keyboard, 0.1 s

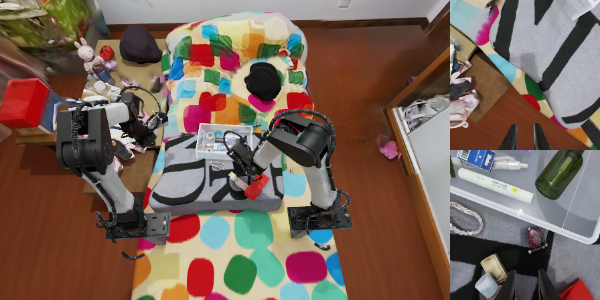R 74 930 435, -11 90 43, 96 -2 29, 22. L -300 822 488, 15 98 12, 67 -1 -74, 16. Camera 996, 0 88 48, 100 0 0

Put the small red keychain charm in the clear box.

R> d1 f5
